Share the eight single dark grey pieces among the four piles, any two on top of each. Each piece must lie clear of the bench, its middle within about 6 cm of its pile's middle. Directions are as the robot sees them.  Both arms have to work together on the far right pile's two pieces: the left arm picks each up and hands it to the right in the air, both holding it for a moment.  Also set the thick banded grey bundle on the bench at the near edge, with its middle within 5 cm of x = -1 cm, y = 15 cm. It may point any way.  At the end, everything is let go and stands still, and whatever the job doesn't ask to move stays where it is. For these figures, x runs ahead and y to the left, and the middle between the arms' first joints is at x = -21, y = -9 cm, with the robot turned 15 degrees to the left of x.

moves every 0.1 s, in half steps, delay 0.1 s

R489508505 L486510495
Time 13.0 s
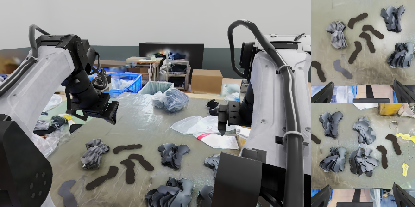C522 R553563353513587548597500474092 L455564378512588547596502473092

R476518511 L473520491
R447542535496486501500 L438546494500494500500
R425558551494476502500 L414560496504490499500
R409574570488466501493 L394578499502488499491
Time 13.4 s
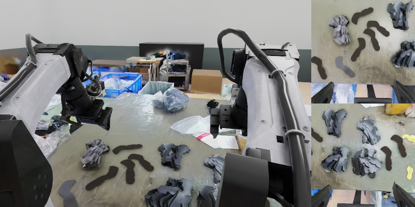C522 R547567357509587548598500481092 L447571377508589545598501479092

R404588581484462502493 L389590503499488498491
R404600590482460501491 L386596507499488498488
R401604588481458499494 L387600511498490499492
R401602586482456496491 L388608513495490497489
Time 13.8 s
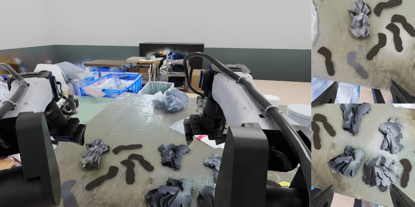C522 R531582372498591542600501504081 L425587378501589545600502494079

R401602586482454496493 L388612513495488497492
R401602586484452494491 L388612513497486497493
R400594593488450495494 L390612513497484495500
R399586597492448494500 L402608512497486495500
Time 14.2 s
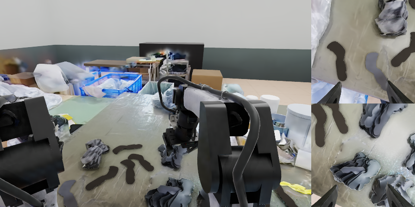C522 R515602386491595528596501528070 L403606381495591542600502507067

R398586597493446496500 L412604511497486495500
R404586590495448495500 L433588512498490494500
R412584581495452497500 L447576510499492496500
R430570564497458497500 L466554511
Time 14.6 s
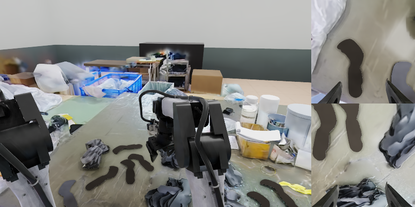C522 R501619401489598518586500551069 L388623383493592539599501516067

R443560550498464499500 L478538512501498498500
R459542534498474501500 L487520507
R468528527501482502500 L491508504
R475512515501488502500 L493500504
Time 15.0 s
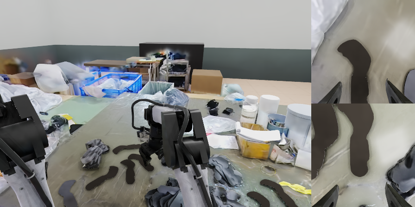C522 R494631410489598514577500563069 L385630384494592538598500517067

R478502510503490503500 L493498506
R480498503501492504500 L493498506
R480498503501494504500 L495498505
R481498505501494504500 L497498505
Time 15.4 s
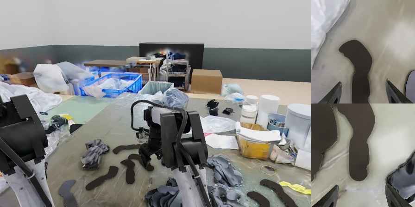C522 R494631410489598514576500565069 L384630384493592538598500518067

R481498505501494504500 L499496504
R484500502 L497496505
R489504499 L499496502
R496502499 L499496502
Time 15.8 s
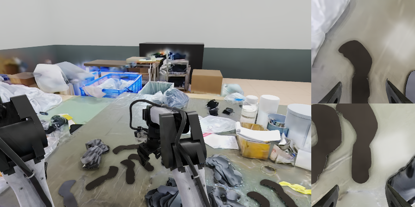C522 R492631411487598514575500566069 L385630384494592539598499518067

L499496502
L497496503
L499498502
L499498502
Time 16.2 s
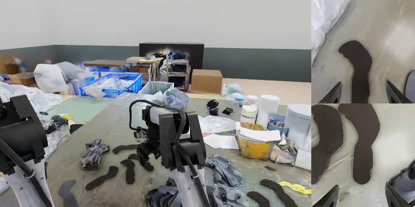C522 R491631411487598514574501567069 L385630385494592539598499518067

L499498502
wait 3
R493514504 L494512500
R487528507 L489526497
R488536503 L496536491
R493536496 L508540483
R499532490 L518542481495500495500
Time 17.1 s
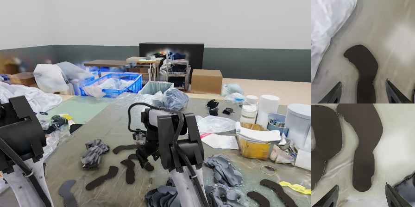C522 R490635413486598515574500567069 L381632386491590542598502518067

R504534484 L522548480494500493500
R502524491 L518546481494500493500
R502522493 L518544481492500492500
R502518491 L518534483494500493500
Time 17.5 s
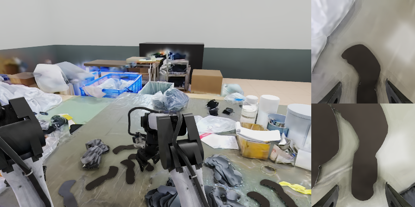C522 R490638412486598515574500567069 L381635386491590542598502517067

R503518489 L516528483494500493500
R503516489 L518522483494500493500
R502516491 L518522483494500493500
R502516491 L518522483494500493500
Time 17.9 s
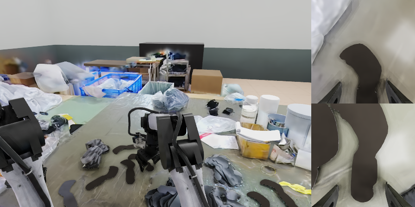C522 R490638412486598515574500567069 L381637386491591541598502517067

R503514489 L518522483494500493500
R503514489 L515518486495500495500
R503514489 L515518486495500495500
R503514489498502499460 L515518486495500495460
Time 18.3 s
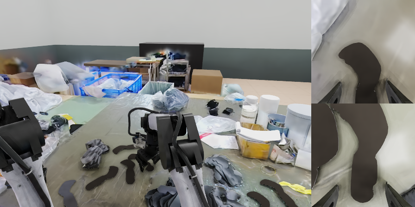C522 R490638412486598515574500567069 L382637386491591541599502517067

R503514489498502499460 L515518486495500495460
R507514486495502497476 L515518486494500493476
R507514488495502495486 L517516487494500493488
R507514488495502495486 L517516487496500493489
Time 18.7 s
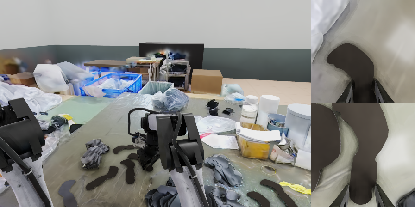C522 R489638412484597516574501568038 L381637386491591541599502517034

R509514487495502495486 L515516488497500495489
R507514488495502495490 L515516488496500493490
R507514488495502495490 L517516487494500493490
R507514488495502495490 L515516488494500493490
R508514490495502495490 L515516488495498495490
R508512490497502497490 L513516488495498495490
R506512492 L513516488495498495490
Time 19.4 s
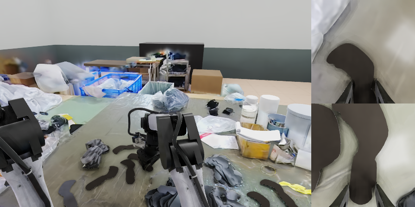C522 R489638412484597516574501568038 L381637386491590542599502517034

R507514488495502495490 L513516488494500493490
R507514488495502495490 L513516488495500495490
R508512490495502495490 L514516490495500495490
R506496498495502495490 L509500496494498493490
R503478505497502495490 L507482502494498493490
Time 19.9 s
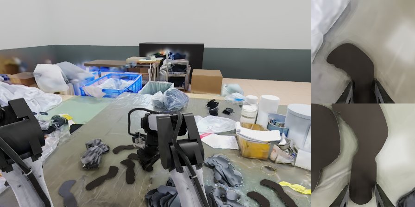C522 R489638412485598515574501567038 L381637386491590542599502517034

R512432499501504498490 L518438512497500495490
R520390489506506500490 L520392528502502499490
R545360451511510501490 L544354550508504508490
R567332426519512503490 L561322575519506518490
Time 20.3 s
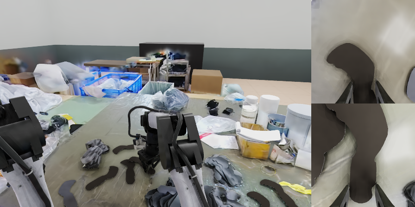C522 R491636405489599505574505567037 L389634382502595532598493516034

R590346393522512505490 L588328582522504519490
R606382377519514503490 L605350578521502515490
R606444370513512503490 L620382572516498512490
R597486373511508501490 L625398572515496510490
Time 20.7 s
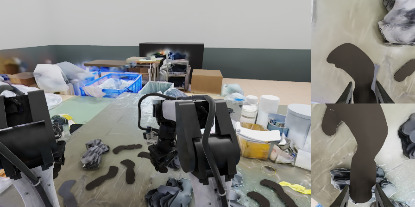C522 R507617381489599510580502560037 L412614393503594535600495506034

R575518401511506501490 L627410574517494510490
R557534425511502503490 L628416576517492510490
R536540464511500503490 L630424575519490508490
R523540484509500504490 L633432579519490508490
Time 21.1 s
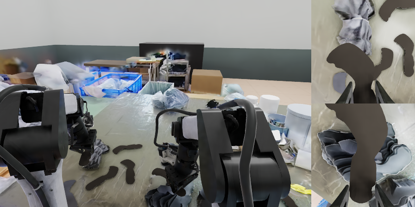C522 R517624366490599511582501557037 L435609401504593536600496500034

R508522508509500504490 L633454579516490506490
R504508515509500504490 L635470578514490505490
R503496520509500504518 L633476579513490503490
R503496512505500505518 L634476583515490502490
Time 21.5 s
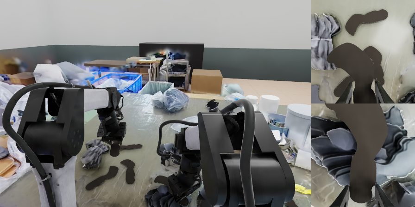C522 R519630364490599513582500557039 L461608411504593537600497496034

R503494510505500505512 L636480582517492502490
R503492512505500505500 L639486579517494502490
R503492512505500503500 L638496577516494500490
R503490512505500503500 L638502577516494500490
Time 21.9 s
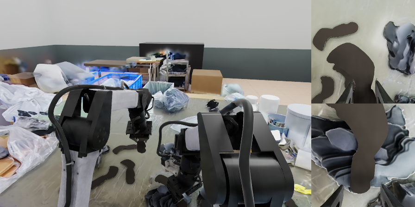C522 R519631364490599513582501557054 L485612422505592538600497492034

R503490512505500503500 L629512573515496500490
R503490510 L623518573516496500490
R501492510 L602522564516496500490
R498492509 L585522556516496498490
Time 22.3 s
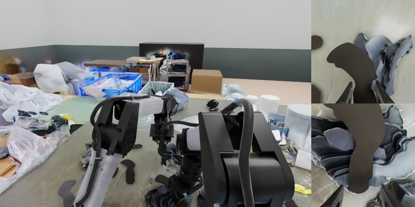C522 R519631365489598514582501557054 L510623432506592539599498489033

R500492508 L560518546516496498490
R500492508 L542514541516496498490
R500492508 L529500538516494498490
R500494506 L522486538516494498490
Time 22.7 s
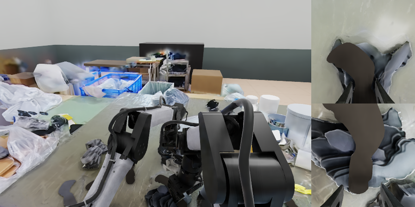C522 R519630365489598515582501557054 L517632435506592539599498489033

R501496502 L519480532514496498517
L514480523512496499517
L511482520512496499512
L512482515510498499500
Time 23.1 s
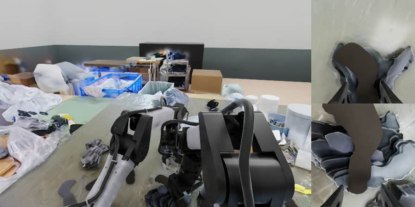C522 R519630366489598515582501557054 L517632437506591541599498490049

L512482515510498499500
L512482515510498499500
L512482515510498499500
L509484512508498498500
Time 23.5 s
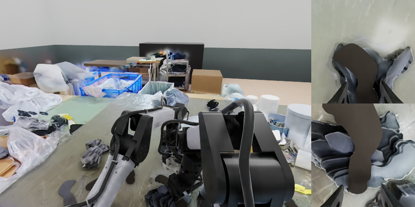C522 R519630366489598515582501557054 L518632438506591542599498490049

L504486507
L500488506
L499488504
L499490504
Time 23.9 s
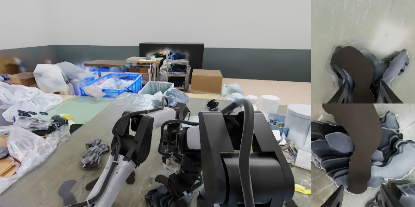C522 R519630366489598515582501557054 L519631439506589544600498491049

L499494502
L498496501
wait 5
L499482498
L499466498
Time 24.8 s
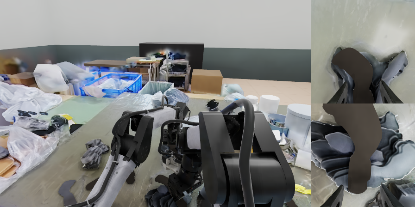C522 R519630366489598515582501557054 L519630439506589545600498491049

R500486506 L498422499504500499500
R500470515 L496388499509500496500
R508434516 L449412470504494499500
R517408510 L401442439496488501500
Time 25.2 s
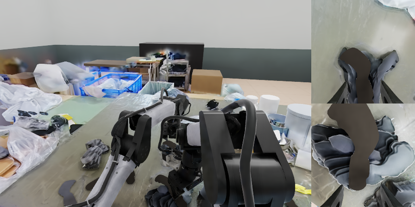C522 R519624367489598514582501557054 L518620437506589545600498491049

R567420509504508501500 L363468412495482503510
R611442512506514500500 L346486412496478501510
R641478508502516499500 L347512406495478503511
R643496510500514500500 L354530402493480504507
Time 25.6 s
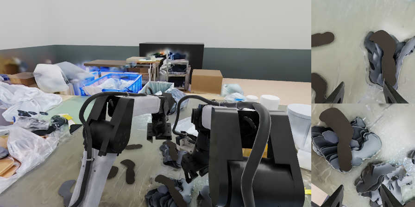C522 R533612368491598518587500549054 L499617426502590544600498499060

R640514513497512503505 L370540408493482504500
R640526513493512504505 L383542417492482502500
R638534513495512503506 L409544437494486502500
R638536515497514505500 L431546450494490502500
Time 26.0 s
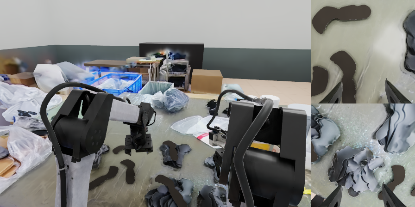C522 R559610370494598520593498536059 L478623413496591541599500511065

R637540516495514505500 L460540467496496501500
R637546516495516505500 L478532479
R635554516495516505500 L488516487
R632562515496516507500 L490510486
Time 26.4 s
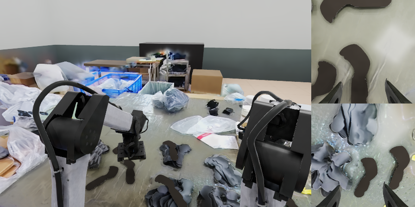C522 R588614374498598521598497522061 L472629410494591541599500515065

R619568512496516507500 L489510482
R604576512496516507500 L490510484
R575578511496512507500 L490510484
R556580510496510507500 L490510484
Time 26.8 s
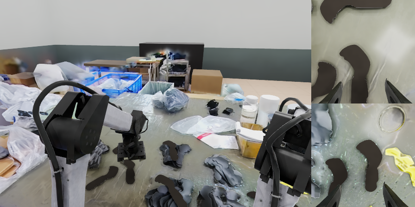C522 R607620376500598521599497512061 L472629410494591541599500515065

R531572506496506507500 L493506487
R516564506496504507500 L498498494
R505548505498502507500 L501494498
R502540506498502507500 L502494499
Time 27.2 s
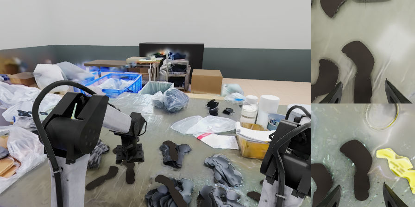C522 R613626376500598520600498509061 L471631408493592539599501514065

R499534502498502507500
R499536502498502507500
R496538501498502507500
R498538501498502507500
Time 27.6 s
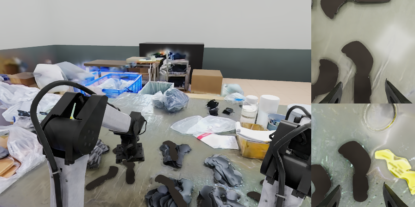C522 R613627377500598521600498509061 L471630408494592539599500514065

R495534497496502507500
R495524497497502505500
R498510499
R498502499
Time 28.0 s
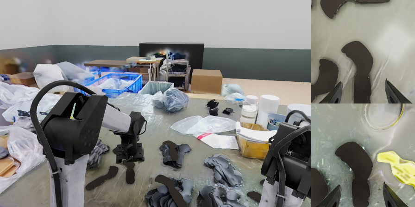C522 R613631377498598519600500508061 L471630408494592539599500514065

R497502497
R497502497
R497502497
hold
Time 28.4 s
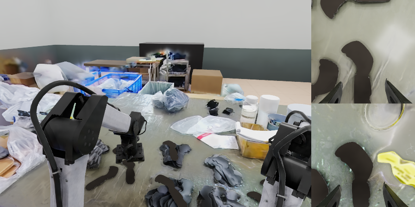C522 R613631377498598519600501508061 L471630408494592539599500514065

hold
R500494500
R501494502
R501494502
R501494502
R501494502
R500494500
R502494499
R500494500
R500494500
R500494500
R497500497500498500500 L498512499500504500500
R494504493500494500500 L493526498500508500500
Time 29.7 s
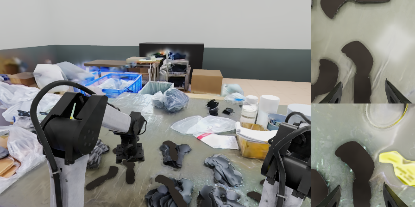C522 R612632377497598519600502508061 L471630408494591540599500514065

R491512490 L494534491498508501500
R492514492 L496534486496508501500
R494512493 L501532489496506501500
R499510496 L502532493496504501500
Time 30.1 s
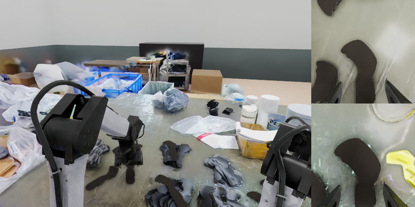C522 R611636375496598518600502509061 L470634407495591541599500512065

R502508499 L501532498
R504508501 L501536496494502502500
R502504499 L500534494492502502500
R499504498 L500530492490502503500
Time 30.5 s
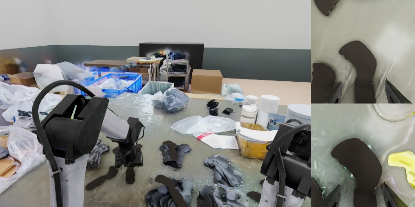C522 R611638376497598519600501509061 L470636408496590542599499511065

R499504498 L500526494492502502500
R499504498 L500524494494502502500
R499504498 L500522494494502502500
R499504498 L500522494492502502500
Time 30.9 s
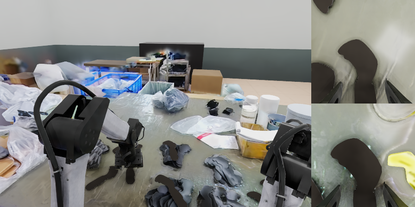C522 R611638376497598519600501509061 L470636408496591542599499511065

R499504498 L501518496494502502500
R499504498 L501510498
R498504499 L501506498
R498504499 L501506498
